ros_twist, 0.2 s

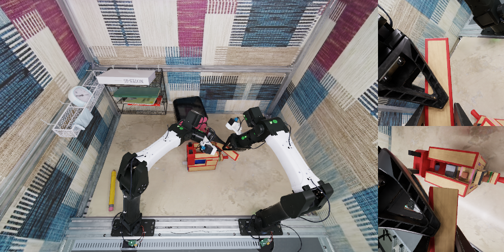R 279 -135 267, 8 59 -80, 26 -79 -56, 26. L 290 -110 267, -28 -91 -30, -49 40 -77, 32. Camera -105 47 911, 63 -1 -78, -1 -100 1

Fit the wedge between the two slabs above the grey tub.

right_twist: {linear: {x: 0.000, y: 0.000, z: 0.000}, angular: {x: 0.00, y: 0.00, z: 0.00}}
right_gripper: {position: 0.000}
left_twist: {linear: {x: 0.000, y: 0.000, z: 0.000}, angular: {x: 0.00, y: 0.00, z: 0.00}}
left_gripper: {position: 0.000}
